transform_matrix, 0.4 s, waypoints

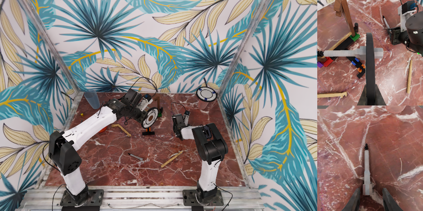R 432 -254 23, 66 -31 -69, -41 -91 1, 36. L 367 -3 220, 36 -46 -81, -66 -74 13, 9. Camera -110 -60 911, 63 -2 -78, 0 -100 2
right matrix: 0.626 -0.414 0.661 0.432 -0.279 -0.910 -0.306 -0.254 0.728 0.007 -0.685 0.023; gripper: 0.036
left matrix: 0.655 -0.665 0.359 0.367 -0.494 -0.736 -0.463 -0.003 0.572 0.126 -0.811 0.220; gripper: 0.009

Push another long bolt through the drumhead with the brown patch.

right matrix: 0.633 -0.393 0.668 0.437 -0.268 -0.920 -0.287 -0.250 0.726 0.002 -0.687 0.016; gripper: 0.037
left matrix: 0.656 -0.664 0.359 0.367 -0.494 -0.737 -0.461 -0.003 0.571 0.125 -0.812 0.220; gripper: 0.000
